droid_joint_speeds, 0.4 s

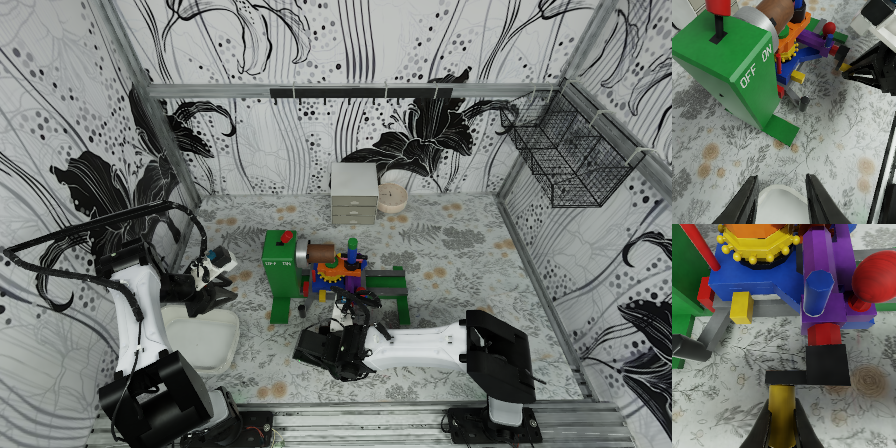R joints 76 109 73 -39 42 74, 205 49 86, 70 3 -72, -4 -100 -8, 15. L joints 29 77 72 -88 48 93, 236 298 228, 34 -63 -70, -88 -47 0, 33. Camera -125 60 884, 64 -1 -77, -1 -100 0

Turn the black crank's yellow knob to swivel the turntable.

[-0.01, -0.03, 0.07, -0.15, 0.05, 0.00, 1.00, 0.00, 0.00, 0.00, 0.00, 0.00, 0.00, 0.66]
